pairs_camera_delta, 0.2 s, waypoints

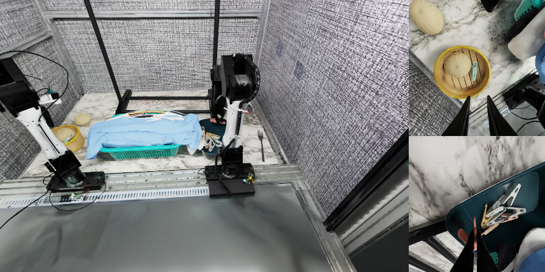R 70 -79 963, -1 76 65, -31 61 -73, 3. L -663 -51 827, 24 62 74, 86 22 -46, 26. Camera 669, 0 -75 -66

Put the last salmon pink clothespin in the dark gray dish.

R: position x=+3 y=-2 z=-10 rotation rx=-0.7 ry=+0.5 rz=-0.1 grip=-3 | L: position x=+1 y=+0 z=-1 rotation rx=-0.1 ry=+0.1 rz=+0.1 grip=+1
